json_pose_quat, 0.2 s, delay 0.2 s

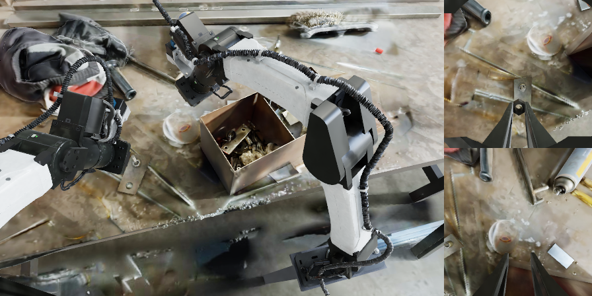R 453 -61 116, 37 20 -91, 48 -88 0, 33. L 332 131 105, 40 -23 -89, -48 -88 1, 19. Camera 3 -6 700, 43 -14 -89, -23 -97 4
{"right": {"position": [0.453, -0.061, 0.116], "rotation": [0.051, -0.947, -0.242, -0.207], "gripper": 0.033}, "left": {"position": [0.332, 0.131, 0.105], "rotation": [0.062, 0.942, -0.240, 0.228], "gripper": 0.019}}

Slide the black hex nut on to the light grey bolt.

{"right": {"position": [0.479, -0.062, 0.135], "rotation": [0.062, -0.935, -0.232, -0.259], "gripper": 0.034}, "left": {"position": [0.339, 0.127, 0.104], "rotation": [0.063, 0.940, -0.238, 0.236], "gripper": 0.015}}
